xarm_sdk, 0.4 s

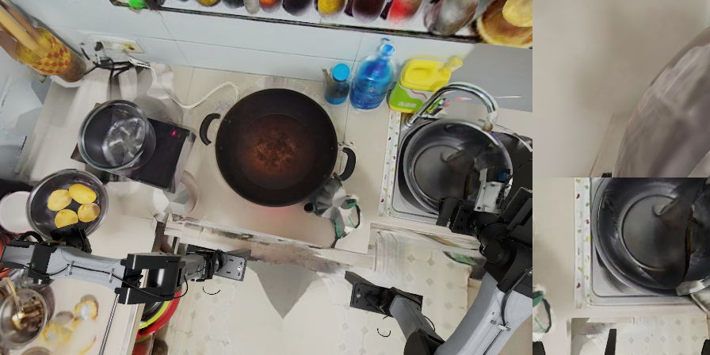R 279 -329 313, 50 -1 -87, 0 -100 1, 92. L 15 640 195, 22 41 -89, 83 40 39, 8. Camera 131 29 1042, 17 13 -98, 20 -97 -10
right.set_servo_cartesian([279.4, -328.6, 313.1, 179.5, -29.7, 0.1])
right.set_gripper_position(850)
left.set_servo_cartesian([15.0, 640.2, 194.7, 156.1, -14.3, 121.9])
left.set_gripper_position(73)

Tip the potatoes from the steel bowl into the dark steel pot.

right.set_servo_cartesian([279.6, -328.5, 313.4, 179.5, -29.8, 0.1])
left.set_servo_cartesian([45.1, 656.0, 277.9, 149.8, -26.7, 123.4])
left.set_gripper_position(0)
